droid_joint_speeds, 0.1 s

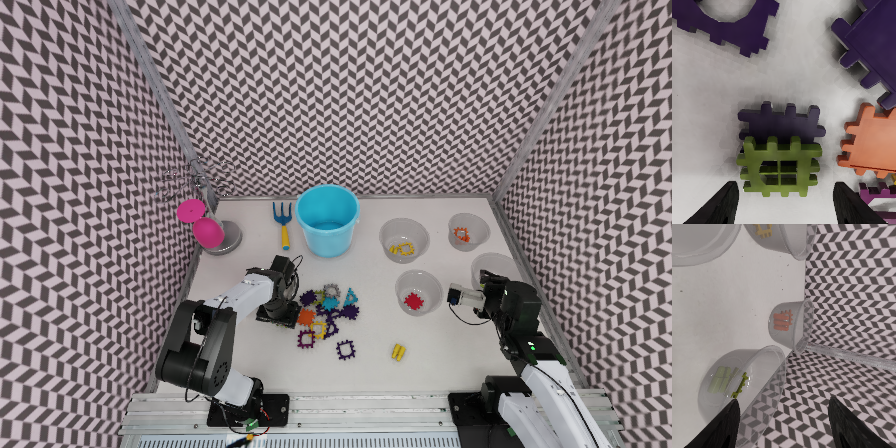R joints -2 37 21 -12 3 -89, 276 -318 156, 87 -7 -48, 48 -3 88, 63. L joints -14 88 46 -48 0 -1, 225 244 23, -1 -1 -100, -24 -97 1, 68. Camera -103 74 892, 63 1 -78, 0 -100 -1

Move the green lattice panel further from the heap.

[0.00, 0.00, 0.00, 0.00, 0.00, 0.00, 0.31, 0.00, -0.01, 0.01, 0.00, 0.00, 0.00, 0.26]
